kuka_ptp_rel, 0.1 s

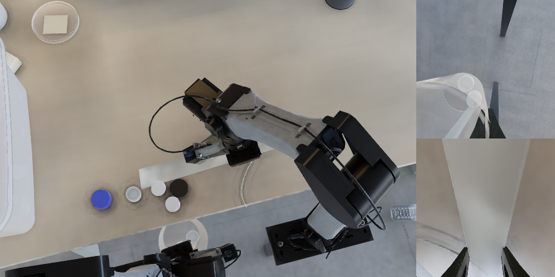R joints 33 96 54 -55 8 -59, 214 -121 19, -3 -18 -98, 100 4 -4, 38. L joints -95 86 12 -1 -11 -9, 16 38 -69, 17 -28 -95, -98 -12 -14, 5. Camera -13 14 978, 27 -7 -96, -25 -97 0

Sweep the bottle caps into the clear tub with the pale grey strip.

R: PTP_REL {A1 0.49, A2 -2.34, A3 -1.96, A4 0.13, A5 -0.12, A6 0.49}
R: GRIP(0.0)
L: GRIP(0.0)
